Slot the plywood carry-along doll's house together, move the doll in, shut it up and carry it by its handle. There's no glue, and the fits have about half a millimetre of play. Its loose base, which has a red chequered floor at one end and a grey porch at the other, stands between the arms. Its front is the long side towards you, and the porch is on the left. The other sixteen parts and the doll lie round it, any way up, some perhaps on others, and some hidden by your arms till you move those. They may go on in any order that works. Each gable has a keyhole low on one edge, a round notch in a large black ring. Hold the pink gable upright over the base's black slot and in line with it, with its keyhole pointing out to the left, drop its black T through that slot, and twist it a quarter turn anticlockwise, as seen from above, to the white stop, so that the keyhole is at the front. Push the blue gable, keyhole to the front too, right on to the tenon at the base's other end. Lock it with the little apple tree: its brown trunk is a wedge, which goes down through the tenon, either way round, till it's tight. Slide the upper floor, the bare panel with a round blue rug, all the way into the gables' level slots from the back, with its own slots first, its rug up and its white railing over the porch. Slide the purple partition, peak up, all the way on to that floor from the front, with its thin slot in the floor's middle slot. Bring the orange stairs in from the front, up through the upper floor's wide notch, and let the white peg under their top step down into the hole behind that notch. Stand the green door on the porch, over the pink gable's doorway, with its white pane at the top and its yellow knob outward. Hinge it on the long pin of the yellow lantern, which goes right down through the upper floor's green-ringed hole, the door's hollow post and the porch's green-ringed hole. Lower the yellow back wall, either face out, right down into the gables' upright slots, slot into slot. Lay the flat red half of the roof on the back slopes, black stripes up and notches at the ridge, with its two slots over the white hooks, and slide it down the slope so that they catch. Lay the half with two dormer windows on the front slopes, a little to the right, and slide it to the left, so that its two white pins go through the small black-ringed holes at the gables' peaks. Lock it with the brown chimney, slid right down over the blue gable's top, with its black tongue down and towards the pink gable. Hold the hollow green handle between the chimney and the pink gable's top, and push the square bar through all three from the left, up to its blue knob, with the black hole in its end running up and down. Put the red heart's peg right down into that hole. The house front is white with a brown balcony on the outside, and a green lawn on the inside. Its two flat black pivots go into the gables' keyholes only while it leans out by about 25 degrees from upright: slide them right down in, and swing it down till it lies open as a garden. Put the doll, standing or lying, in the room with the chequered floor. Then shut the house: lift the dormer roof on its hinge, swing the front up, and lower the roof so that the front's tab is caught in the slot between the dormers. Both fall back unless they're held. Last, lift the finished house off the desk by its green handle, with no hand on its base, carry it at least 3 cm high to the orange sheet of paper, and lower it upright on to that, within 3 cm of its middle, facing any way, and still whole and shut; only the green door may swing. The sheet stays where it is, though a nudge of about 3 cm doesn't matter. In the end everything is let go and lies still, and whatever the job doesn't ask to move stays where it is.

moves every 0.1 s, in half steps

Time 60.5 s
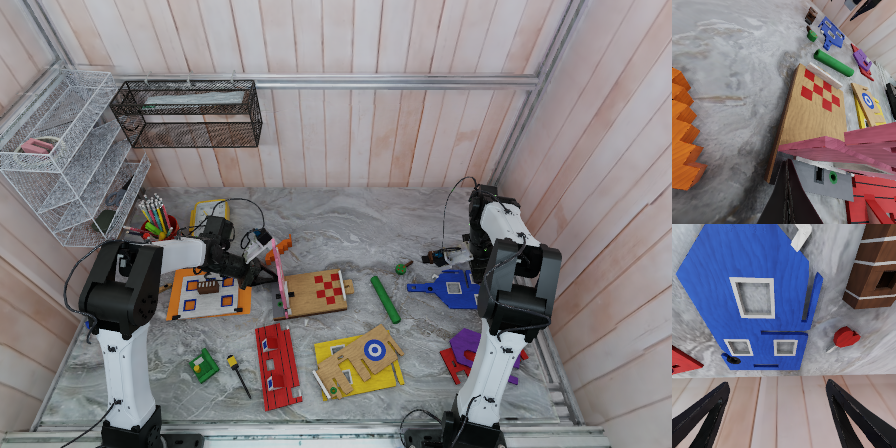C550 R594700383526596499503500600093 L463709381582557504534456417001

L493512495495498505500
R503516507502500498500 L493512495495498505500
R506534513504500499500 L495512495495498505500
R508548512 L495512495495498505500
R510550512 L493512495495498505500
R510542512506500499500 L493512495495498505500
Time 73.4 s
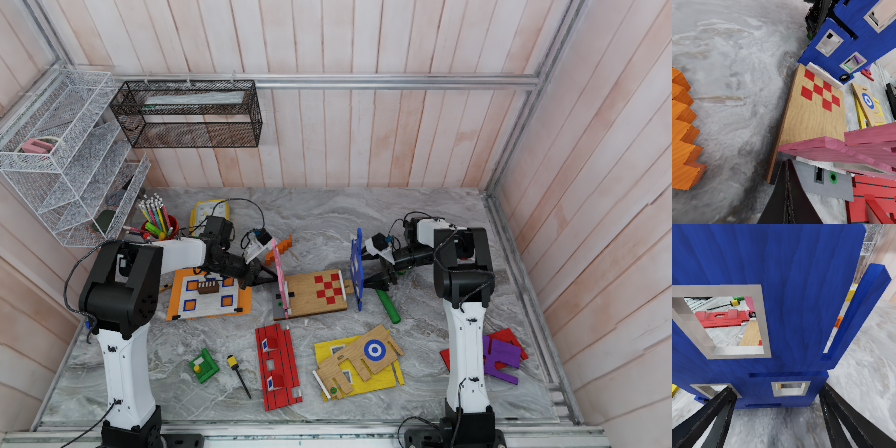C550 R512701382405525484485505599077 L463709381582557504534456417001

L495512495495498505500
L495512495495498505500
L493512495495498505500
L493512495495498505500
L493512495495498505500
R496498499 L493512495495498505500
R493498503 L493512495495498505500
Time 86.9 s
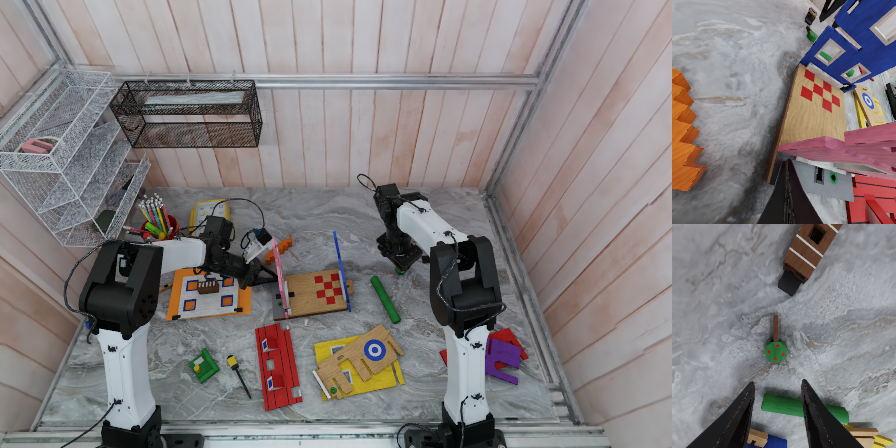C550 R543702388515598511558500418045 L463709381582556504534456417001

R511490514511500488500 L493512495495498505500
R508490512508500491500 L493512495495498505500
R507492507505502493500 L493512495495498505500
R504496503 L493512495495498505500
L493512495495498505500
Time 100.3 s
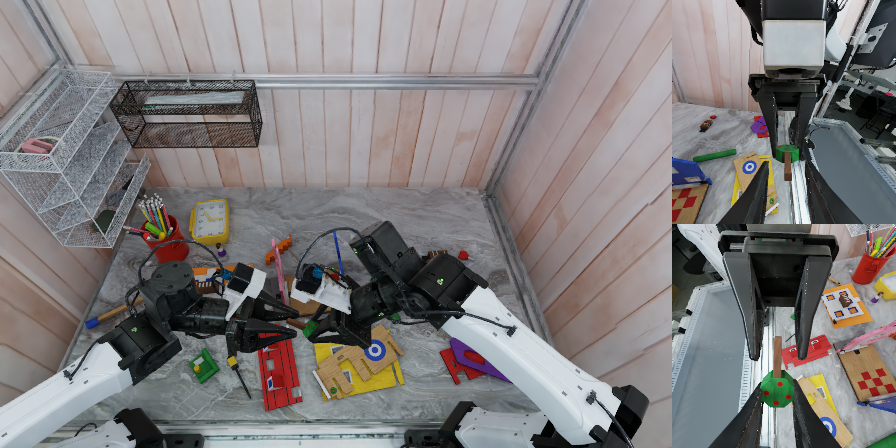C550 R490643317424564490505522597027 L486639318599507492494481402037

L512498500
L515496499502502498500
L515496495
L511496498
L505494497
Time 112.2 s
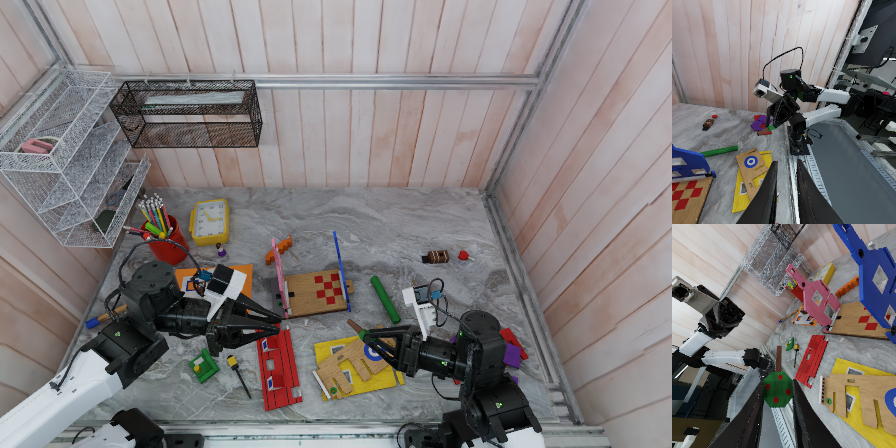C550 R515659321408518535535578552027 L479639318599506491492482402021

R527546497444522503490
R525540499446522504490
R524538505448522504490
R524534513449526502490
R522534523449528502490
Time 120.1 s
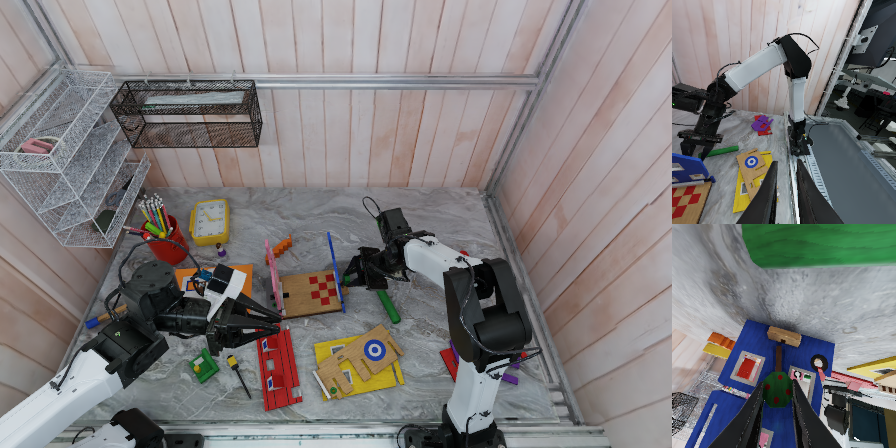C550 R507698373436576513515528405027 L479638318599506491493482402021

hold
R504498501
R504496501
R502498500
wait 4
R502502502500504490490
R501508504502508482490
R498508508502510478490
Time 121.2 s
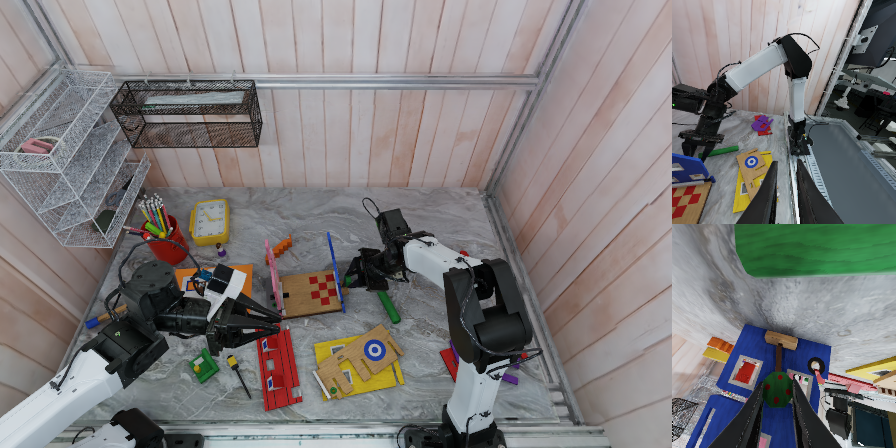C550 R508699372439578513514527405027 L479638318599506491493482402021

R490502508504508478490
R488498510505506485490
R489500512507504487490
R494502509505502493490
R495504507
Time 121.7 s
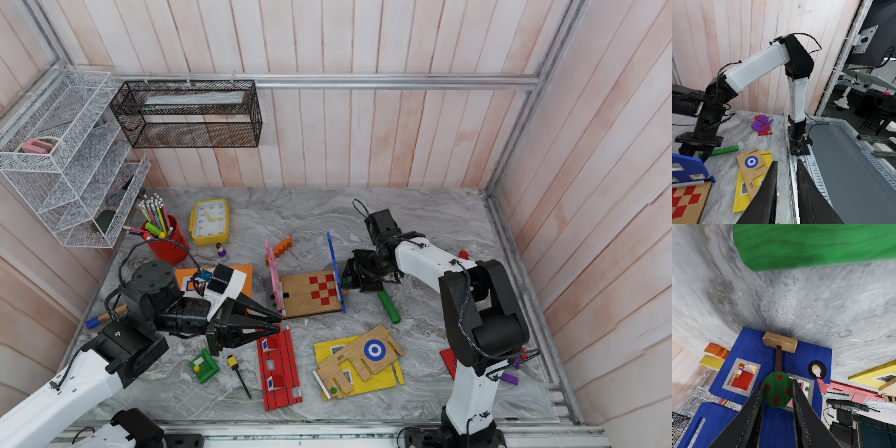C550 R506700372446583516514527405027 L479638318599506491493482402021

R495502505
R496504501
R499504496500500498490
R500506490
R500506490491498496490
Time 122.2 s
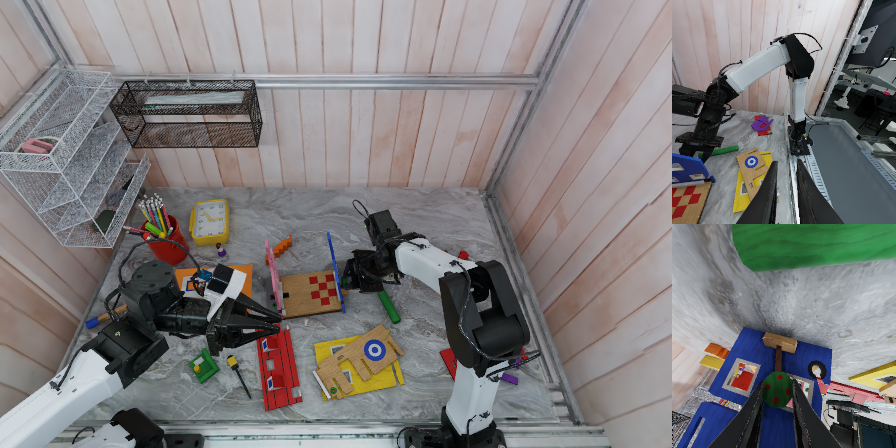C550 R506700372447583516514528405027 L479638318599506491493482402021

R500508490485498495490
R501508496479498494490
R500512500476500495490
R500520502474500495490
R500524498473498495490
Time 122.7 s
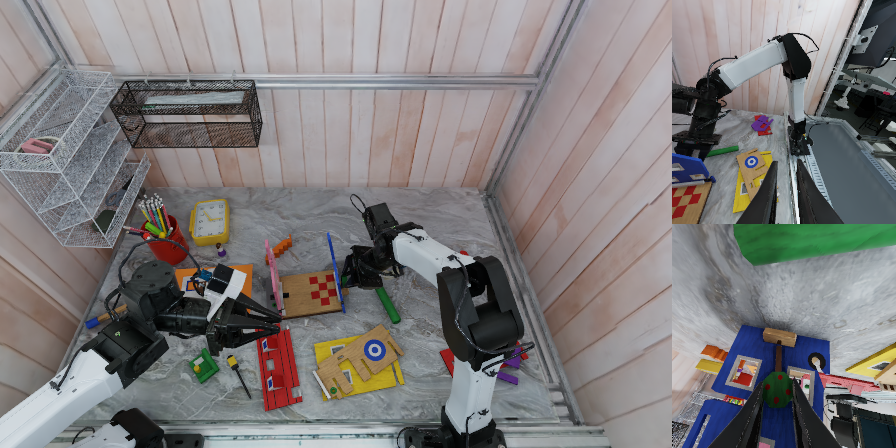C550 R506698372449585509515519403027 L479638318599506491493482402021

R498522500472498497490
R498520500474498497490
R498520500474498497490
R498518500474498497490
R497518504478498500490
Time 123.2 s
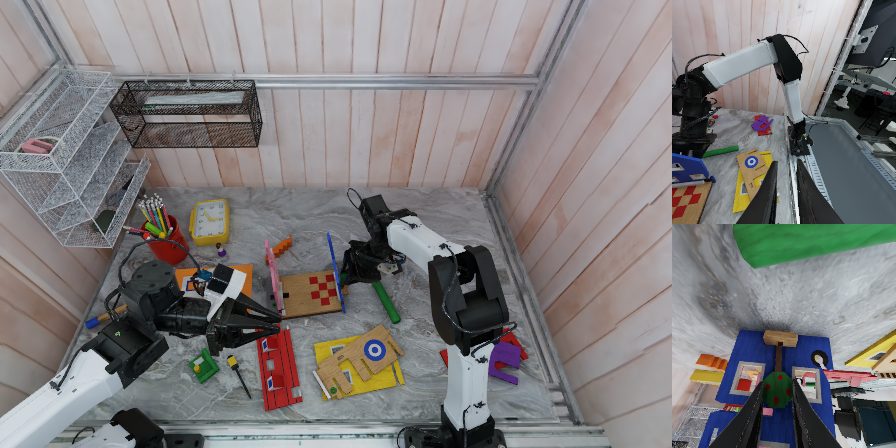C550 R505698374451587500515508401027 L479638318599506491493482402021

R497518505482498500490
R495518507485498501490
R495518505488498500490
R495518503490498500490
R496520501492498500490
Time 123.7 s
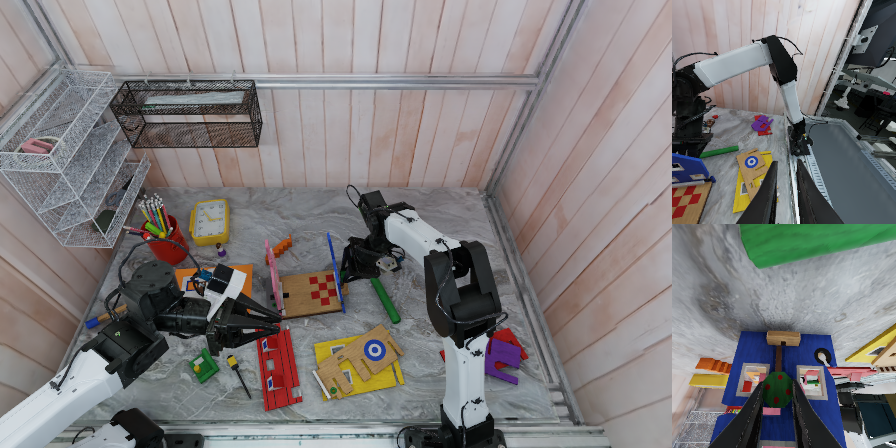C550 R505698375451587497514504401027 L479638318599506491493482402021

R496520501494496501490
R496520499494498501490
R498520500494498501490
R496518499494498501490
R496512499
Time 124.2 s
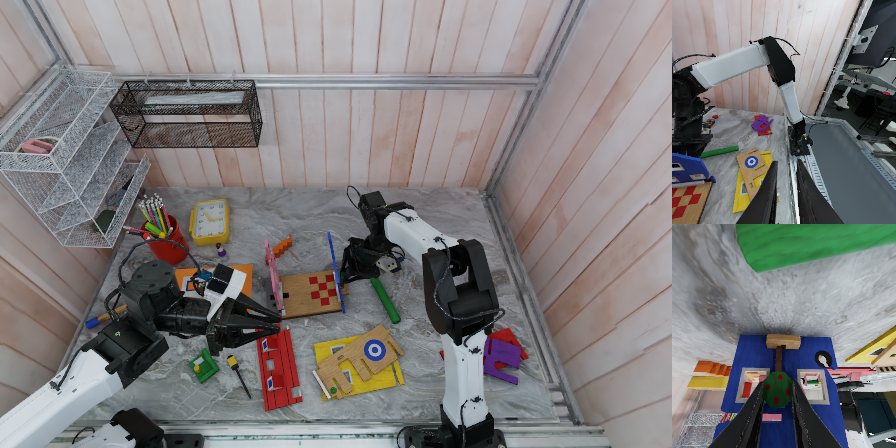C550 R505699376450587494514502401027 L479638318599506491493482402021

R498510500
R502510500
R500510500
R500510500
R502510500
R502508500
R502508498
R502508498
R502508498
R502508498
R500508498
R499508496
R498506498
R496506497
R495504497
R493504496499498496490
R493504495
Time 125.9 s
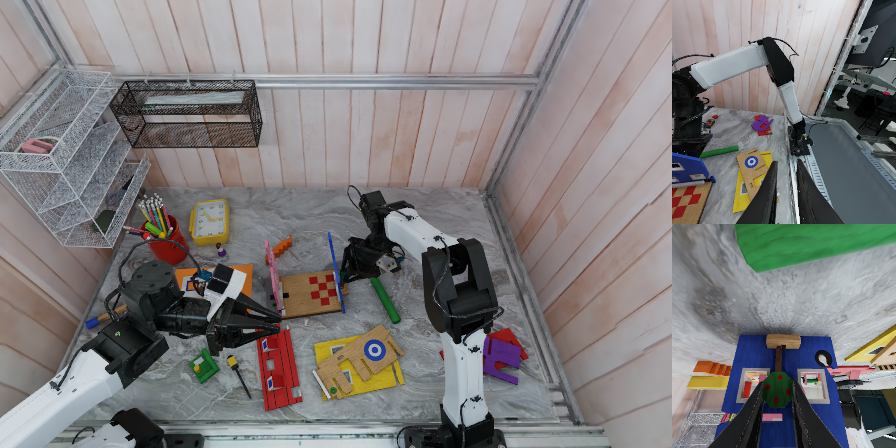C550 R505699376450586494515501401027 L479638318599506491493482402021

R493504495
R493504493
R494504491
R494504489
R494504487
R494504487
R494504489
R494504491
R493506493
R495508493
R498510491
R498510491
R498510491
R498510491
R498510491
R498510491
R498510491
R498510491
R498510491
R498510491
R498508491
R498510491
R498508491
R498510491
R498506491
R496502489498498498490
R496498491
R496494491
R497492493498500500490
R495488495
R497488495
R496490497
R496490497
R496490497
R497490495
R496490497
R496490497
R498490498
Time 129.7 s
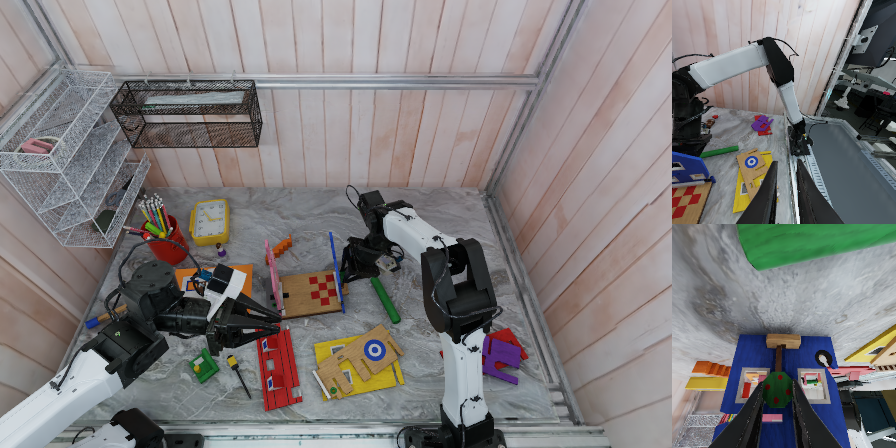C550 R505699376451587493515501401027 L479638318599506491493482402021

R498490498
R498490498
R498490498
R500490500
R500490502
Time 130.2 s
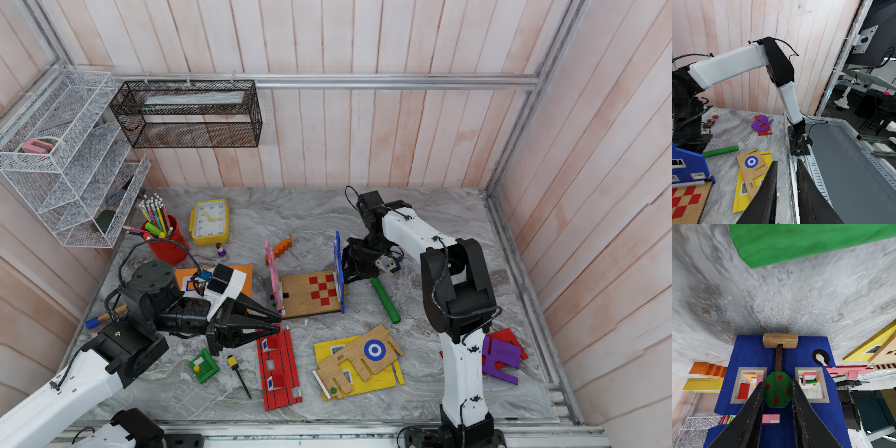C550 R505699375452587492515500401027 L479638318599506491493482402021

R500492502
R499492504
R499494504
R499494504
R499494504
R499494504
R499494504
R499494504
R497494504
R498494502
R498496502
R499496504
R500496502
R500496502
R500496502
R500496502
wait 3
R499496506512500502490
R498496512522500502490
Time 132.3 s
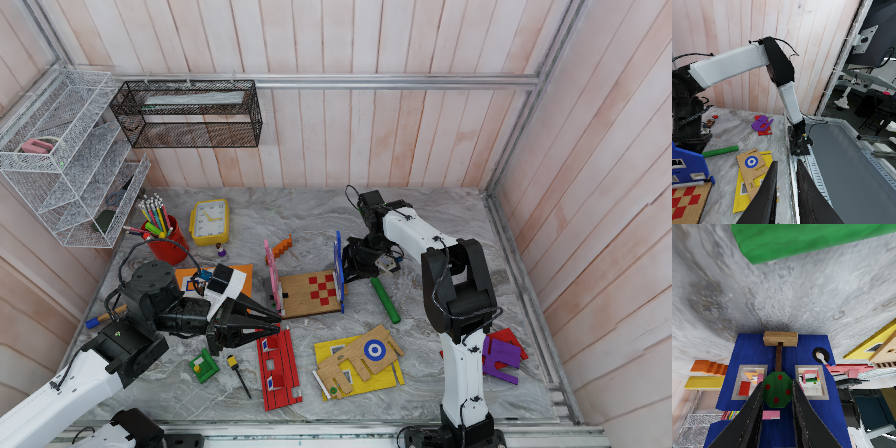C550 R505698375450586494515502401027 L479638318599506491493482402021

R499496506526500503490
R499500504526500503490
R500504502526498501490
R500508500525498499490
R500508498525500499490
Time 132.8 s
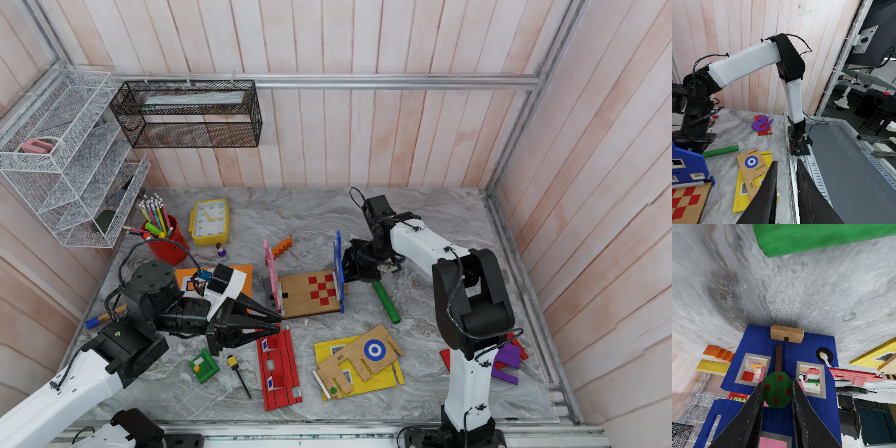C550 R505696375446584507515517403027 L479638318599506491493482402021

R501508496525500497490
R501510494521500498490
R502512492515500495490
R504516491509500494490
R504516493505500493490
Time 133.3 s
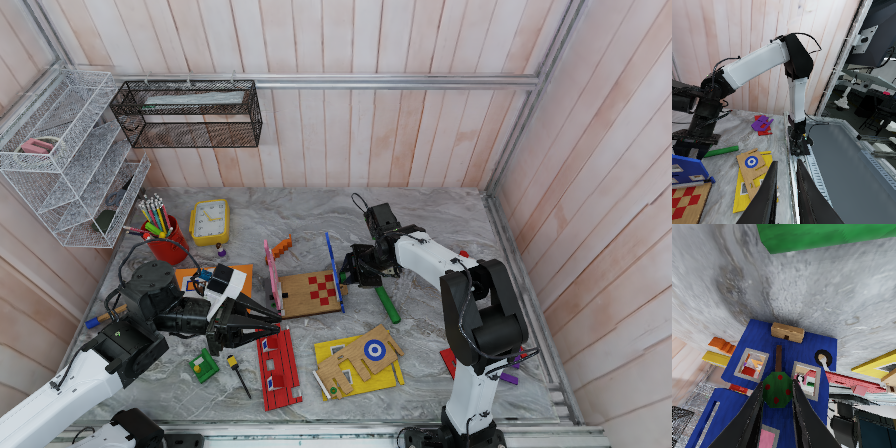C550 R505696373445582515515527405027 L479638318599506491493482402021

R503516495503500495490
R503516495501500494490
R503516495501500494490
R503516495499500494490
R503516495499500494490
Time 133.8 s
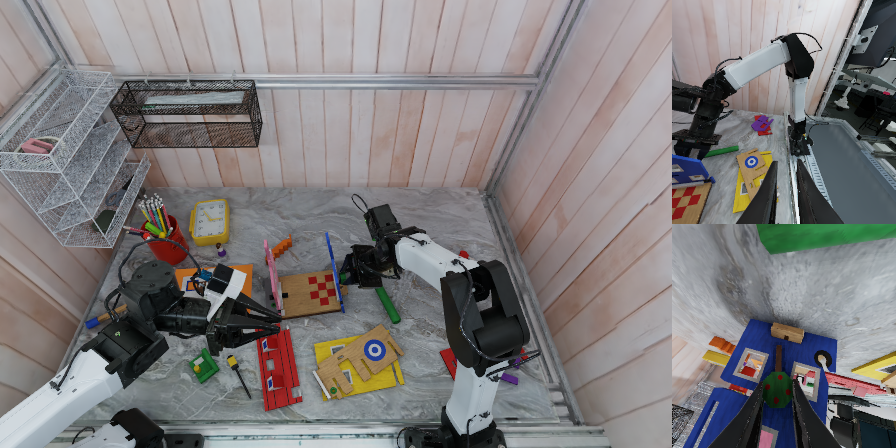C550 R505696373445582516515528405027 L479638318599506491493482402021

R503514495499500494490
R503512495
R503510496
R502506498
R502504500
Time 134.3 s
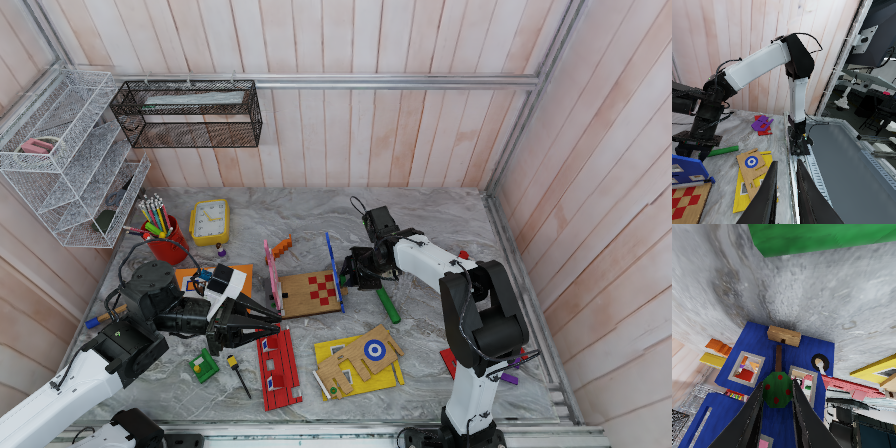C550 R505697372447583516515528405027 L479638318599506491493482402021

R502504500
R502504500
R502504500
R502504500
R502504500
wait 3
R498504502
R495506505500500500490
R495510505
R493514505
R493514503
R496516501
R496514497
R495512493
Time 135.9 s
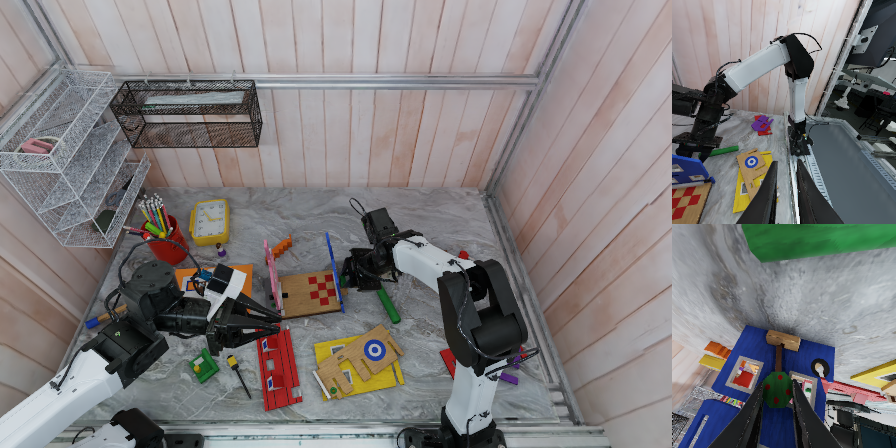C550 R505699372447583516515528405027 L479638318599506491493482402021

R496510491
R496506489
R496506487496498501490
R499508485492498500490
R498508487486498499490
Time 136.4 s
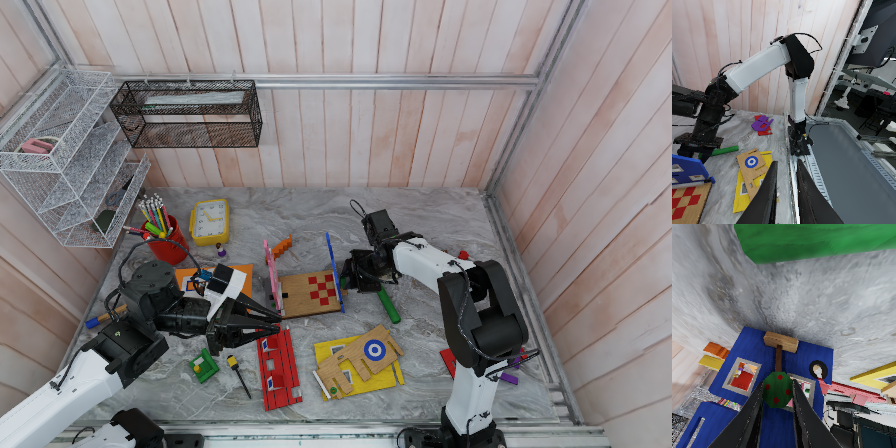C550 R505700372447583516515528405027 L479638318599506491493482402021

R498508489480498498490
R497506493476498499490
R499506496476500499490
R499506494476500499490
R497506493475498501490
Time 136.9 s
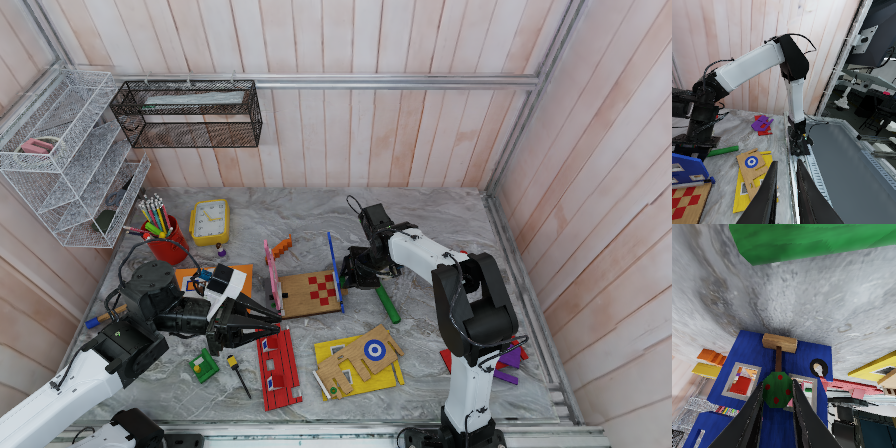C550 R505700373450586508516518403027 L479638318599506491493482402021

R497506493473498501490
R497506493473498501490
R497504493473498501490
R497504493475498501490
R494502499479498502490
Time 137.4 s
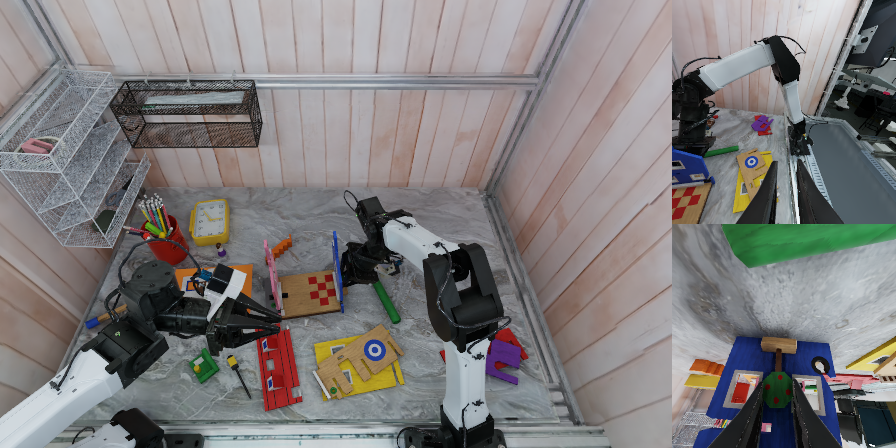C550 R504700374452588499515507401027 L479638318599506491493482402021

R493500503485498505490
R493498507489498506490
R493496505493498507490
R493496505495498507490
R493496503496498507490
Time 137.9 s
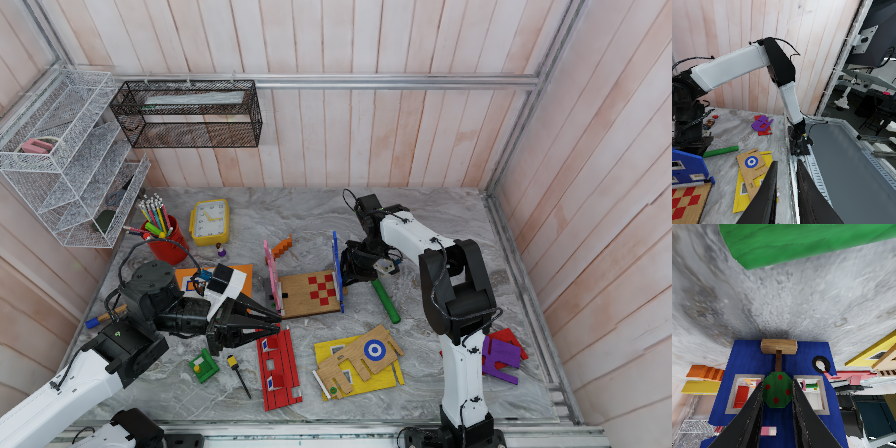C550 R504701375453588494515502401027 L479638318599506491493482402021

R493496503496498507490
R493496503496498507490
R493496503496498507490
R493496503499498506490
R494496501
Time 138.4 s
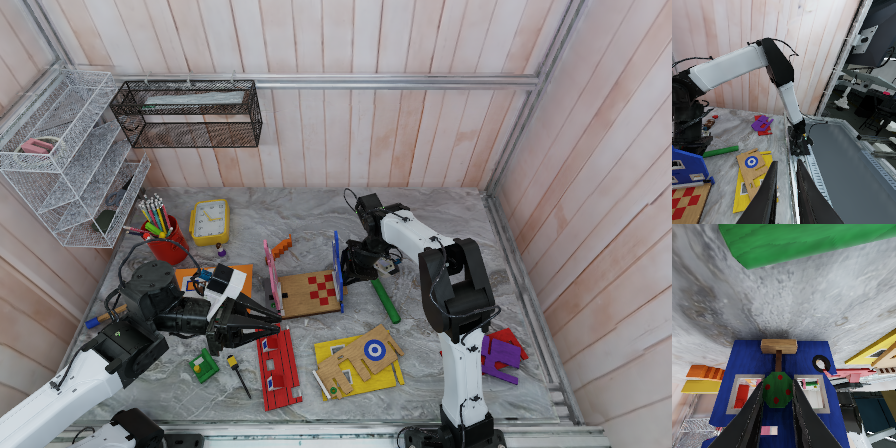C550 R504701375451587493515500401027 L479638318599506491493482402021

R496496501
R496496501
R498498502
hold
hold
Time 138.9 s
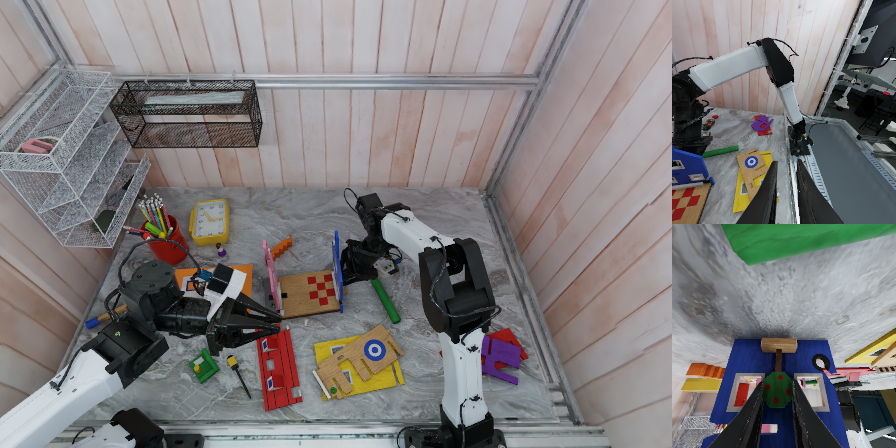C550 R504700375450586492516500401027 L479638318599506491493482402021

hold
R500502502
R497506504502498502490
R500510502
R500514502
R500518498
R500522498498498500490
R503526496
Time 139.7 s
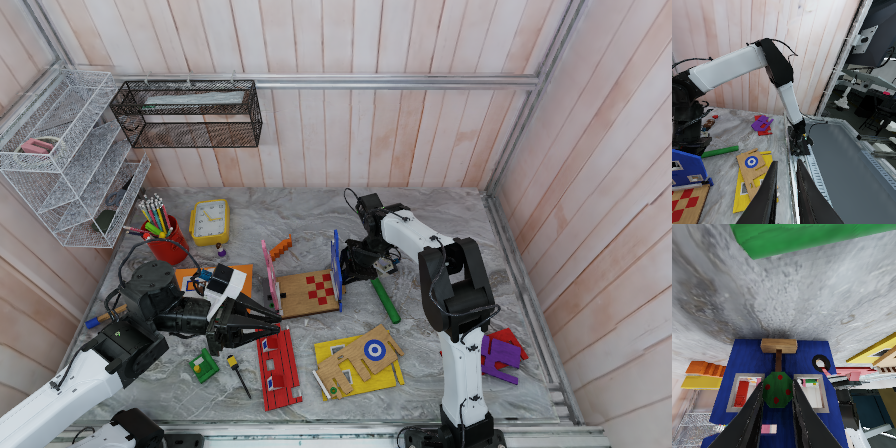C550 R503701375449585492517501401027 L479638318599506491493482402021

R505528495496500499490
R505524493
R506520491
R506518491
R506518491
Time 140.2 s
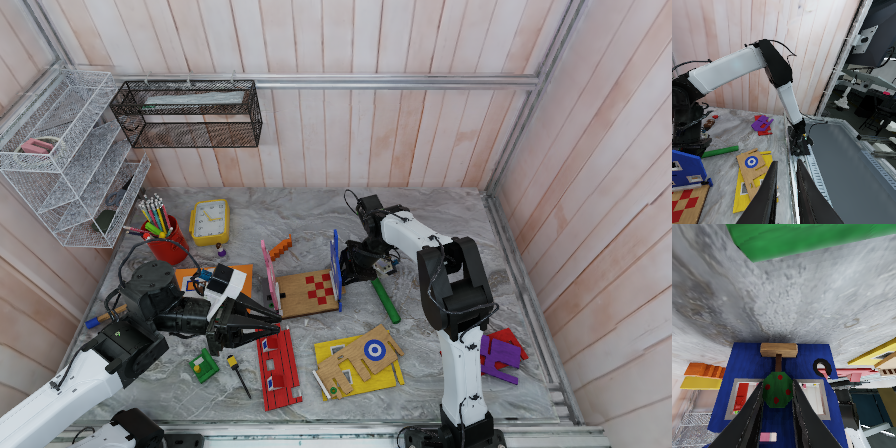C550 R503702376448585492517501401027 L479638318599506491493482402021

R506518491
R506518491
R506518491
R507516493497500493490
R507516493497500493490
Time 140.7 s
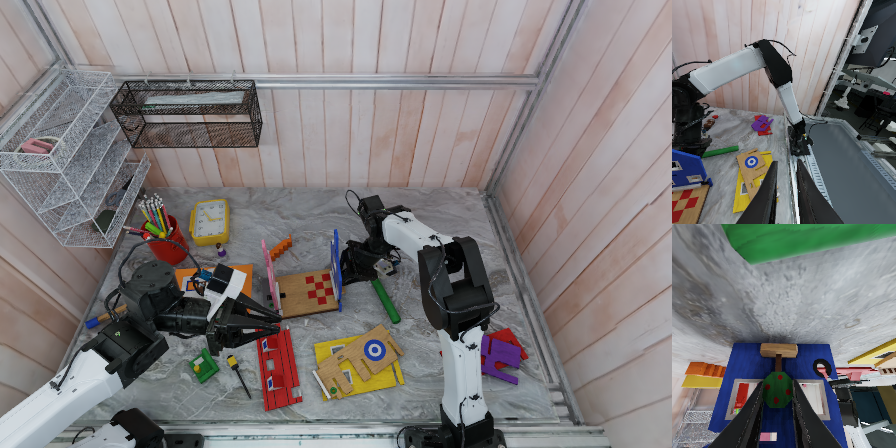C550 R503702376446584492517501401027 L479638318599506491493482402021

R507516493497500493490
R509516494497500493490
R507516493497500493490
R507516493497500493490
R507516493497500493490
R507516493497500493490
R507516493497500493490
R507514493497500493490
R507514493497500493490
R503514495497498493490
R501512494497496493490
R498512498497496493490
R494510501499496494490
R493510503499496494490
R496510501499496494490
R496510501499496494490
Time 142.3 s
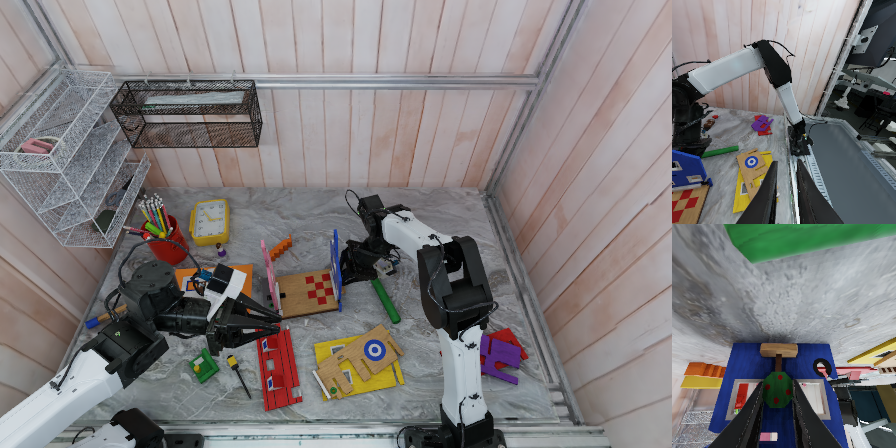C550 R503702376446584491517500401027 L479638318599506491493482402021

R496510501501496496490
R496510501501496496490
R496510501501496496490
R496510501
R496510499
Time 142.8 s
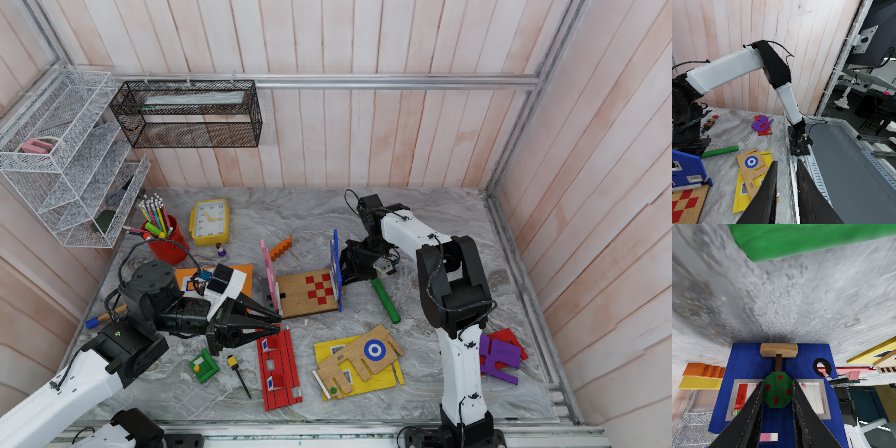C550 R503702376447584490518500402027 L479638318599506491493482402021

R496510497
R496510497
R496510497
R496510497
R496510497
R498506498
R500502498498500500490
R500498498498502502514
R502496498498502502511
R502496500498502502507
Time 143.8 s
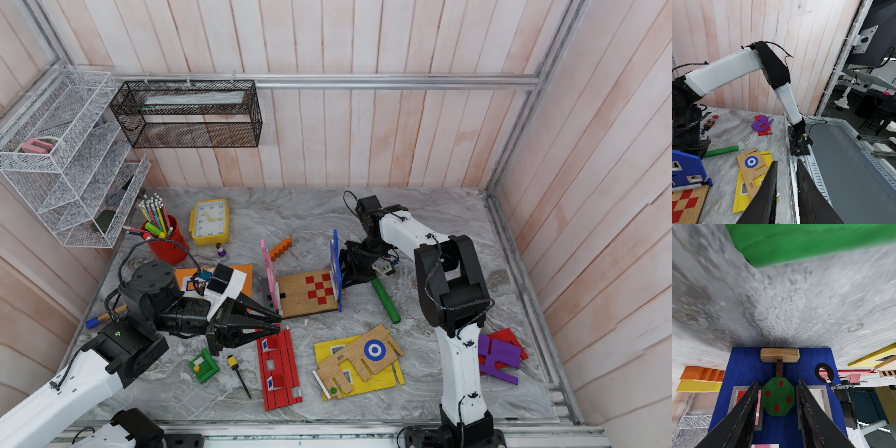C550 R503704376448585490518499402038 L479638318599506491493482402021

R504486501
R504482501
R504480501
R504480501
R504480501
R504480501
R502482500
R500482500
R498482500
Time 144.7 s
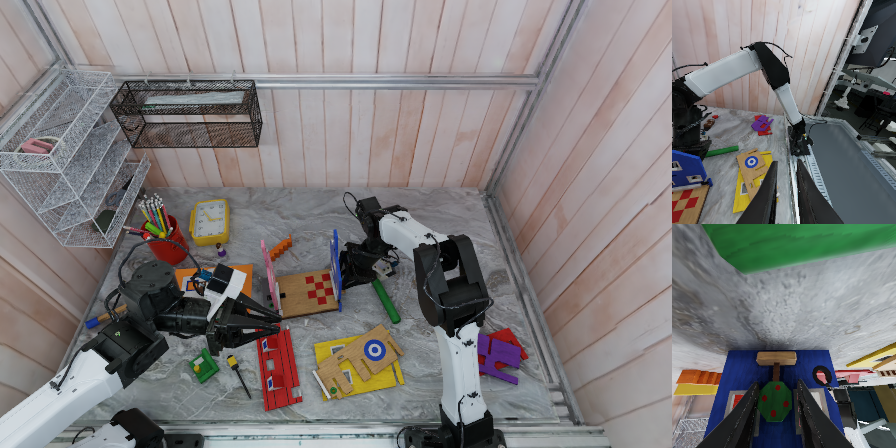C550 R503704375448585488518498402037 L479638318599506491493482402021

R498482502
R497482504
R497484504
R497486504
R499492504
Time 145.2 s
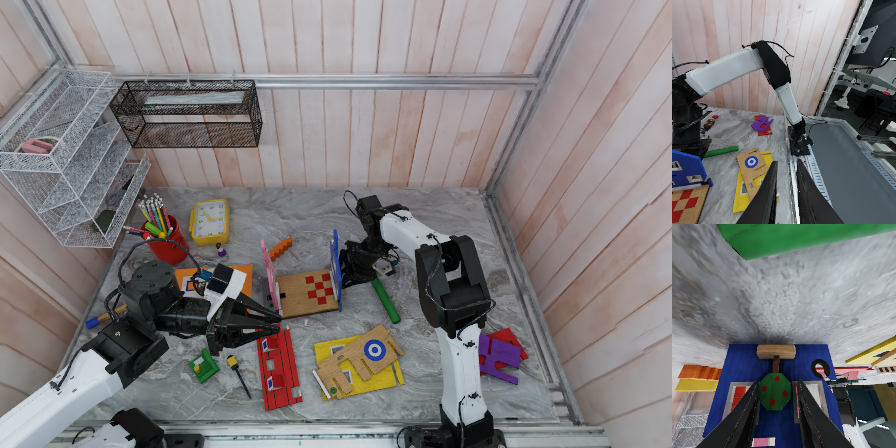C550 R503702375447584489518499402037 L479638318599506491493482402021

R499496504
hold
hold
hold
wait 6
R511490496 L489502514498492502500
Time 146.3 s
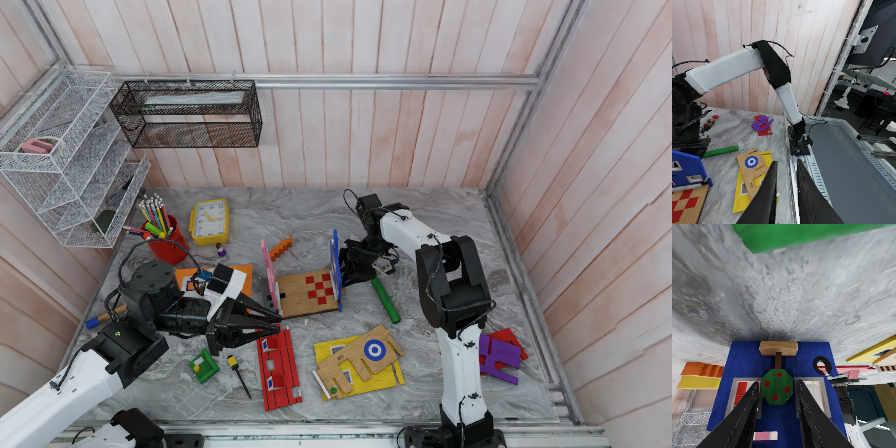C550 R503702376447584490518499402037 L478638318599506492493482402021

R520478492496498497500 L478504530495484505500
R523468498498498498500 L471514555495470507500
R521460506502498500500 L472522570494462509500
R515468505 L480518557498468508500
R511482498 L480528561498464510509
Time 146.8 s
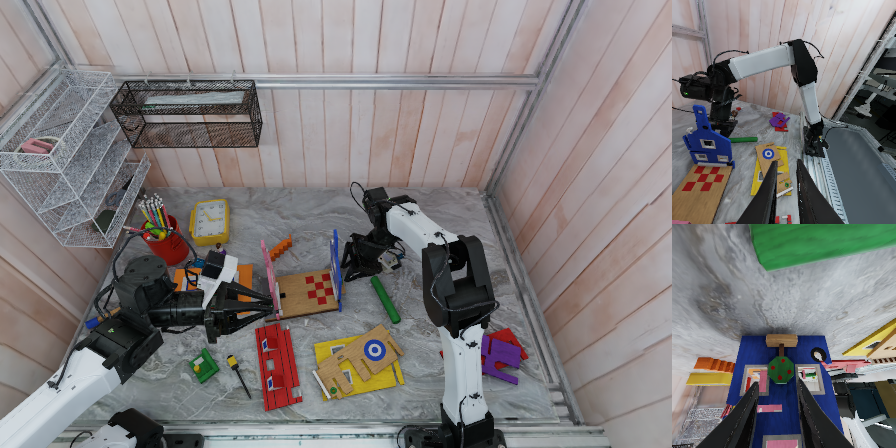C550 R506697377447584490517499401037 L474641329599509509511479403023

R505490493 L476538571496460511509
R501494494 L477538565494464511505
R501494496 L472550570491462513500
R501494496 L468560571489460512500
R500494498 L469558563491464513500
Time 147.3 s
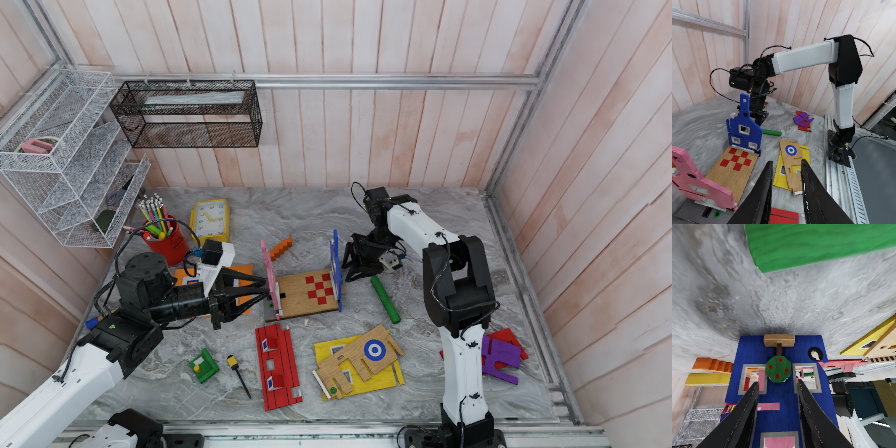C550 R506697377447584489518498402037 L469647341594516531534477409029

R498494498 L465558564491462513500
R498494498 L462552568491460513500
R500496498 L466546560492462511500
L461548564491460513500
L456550567491458513500
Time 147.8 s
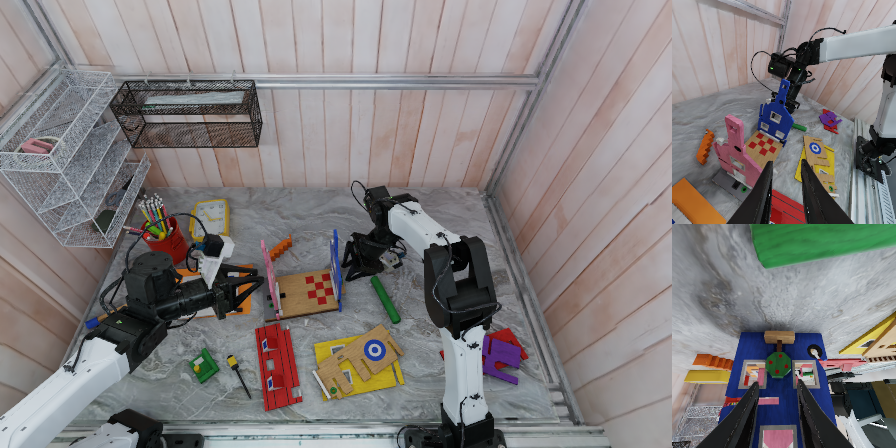C550 R506696377447584489519499402037 L463655351584524548553475419029

L458544559492462511500
L453546562492460511500
L449546563492458511500
L454540556492464509500
L450542557492460511500
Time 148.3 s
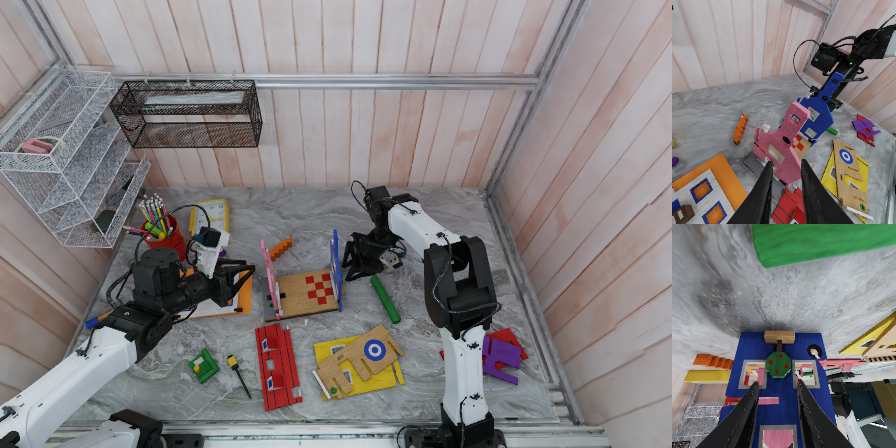C550 R506696377447584489519499402037 L454664364567534566574475437029

L447540561491458513500
L455530552494464509500
L450528559494460511500
L444520564496456509500
L452510558498464508500
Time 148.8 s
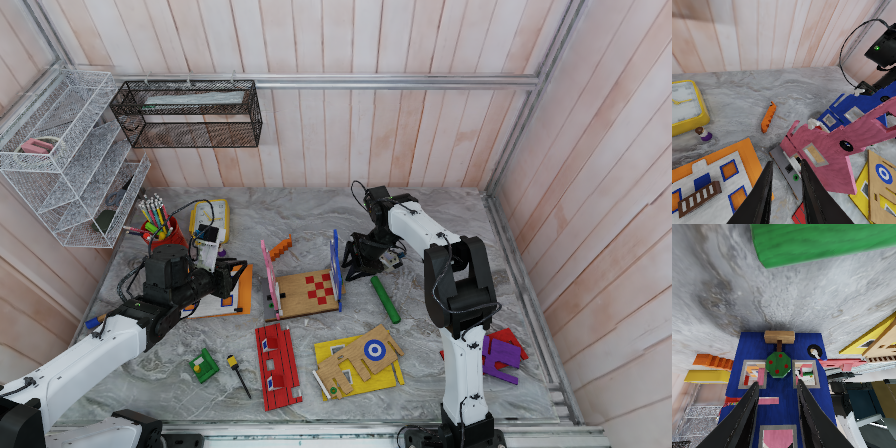C550 R506696377447584489519499402037 L446674373548546575588477457029

L447510563500460510500
L442510566500456510500
L454504558502462509500
L447510561500458510500
L442512564500454512500
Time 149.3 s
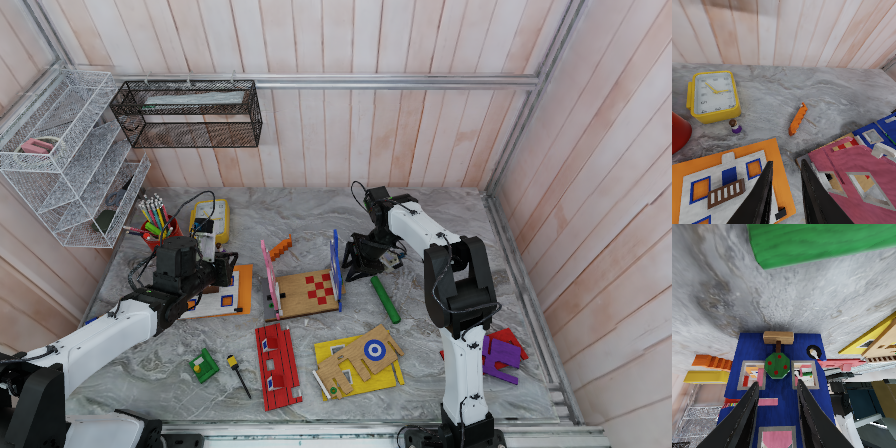C550 R506696376447584489519499402037 L438679381530552580595482476029

L452506556502462509500
L448512557502460511500
L443516560502456513500
L455508554504462511500
L451516553504460511500
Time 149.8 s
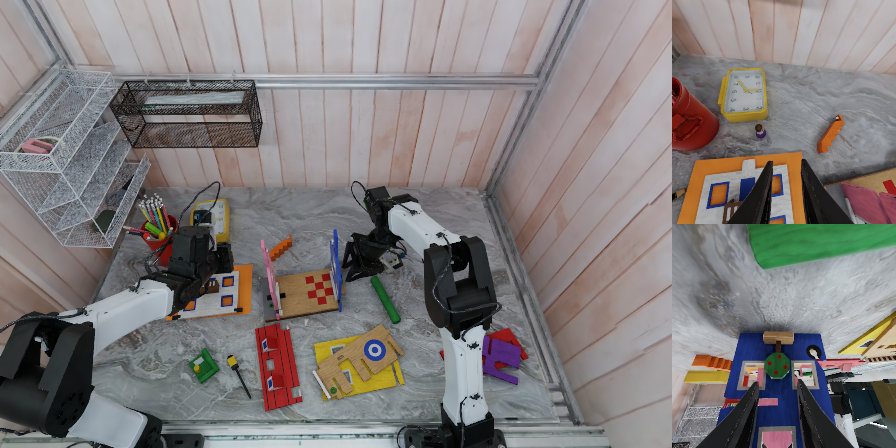C550 R506696376447584489519499402037 L430685391507557582599490499029

L447518551506460513500
L456516548506464511500
L461518543506468509500
L466514536507474507500
L470512537507478507500
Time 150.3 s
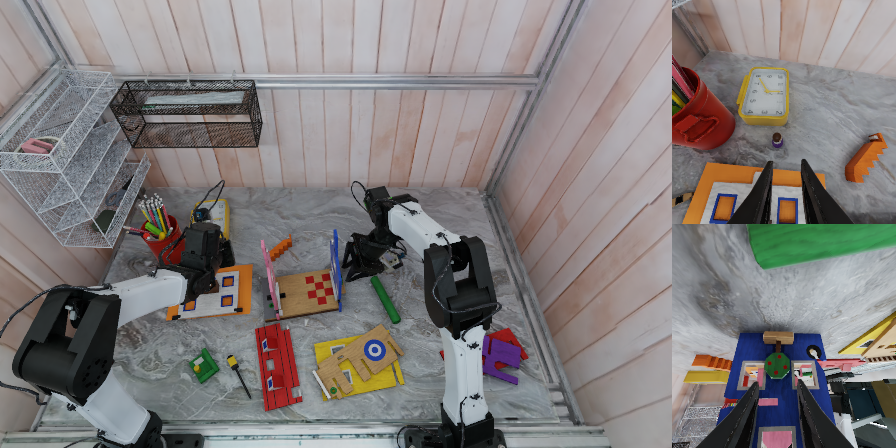C550 R506696376447584489519499402037 L423692398488557581598497517029

L475512532505480505500
L479506524505484505500
L484504519505488503500
L487506516504492503500
L489508516504494503500
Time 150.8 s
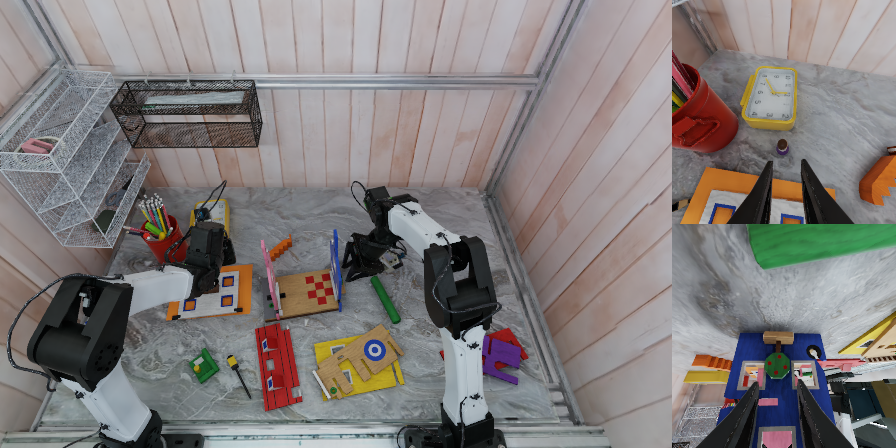C550 R506696376447584489519499402037 L421695401482557580597499522029

L489512514502494502500
L491512515502494502500
L491510515
L491504513
L492500511504494503500
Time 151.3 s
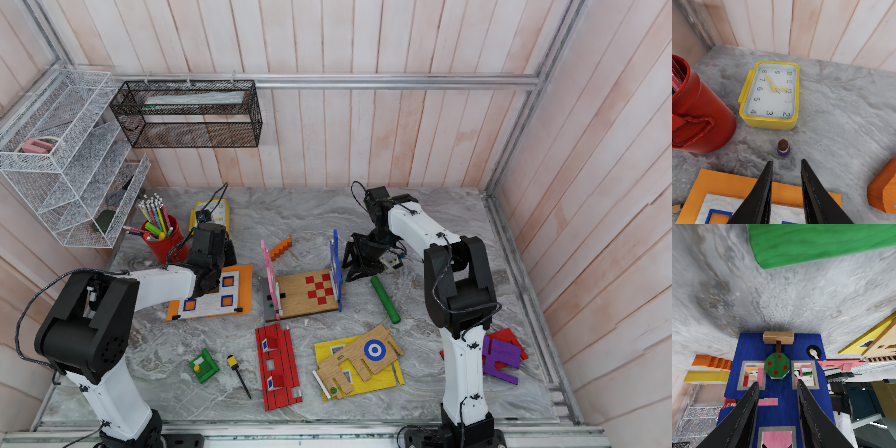C550 R506696376447584489519499402037 L420698402482558580597499523029

L492496511
L492496511
L494498509
L494498509
L495498507
